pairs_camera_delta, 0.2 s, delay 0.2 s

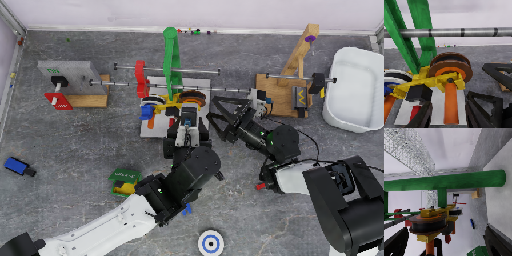R 57 -49 745, -81 -57 14, -10 37 92, 85. L -5 -16 699, 6 -76 65, 100 6 -2, 42. Camera 817, 0 -33 -94

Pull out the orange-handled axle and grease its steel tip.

R: position x=-13 y=-7 z=-18 rotation rx=+3.2 ry=-1.4 rz=-0.9 grip=-1 | L: position x=+2 y=-1 z=-7 rotation rx=+0.5 ry=+0.3 rz=-0.3 grip=+1
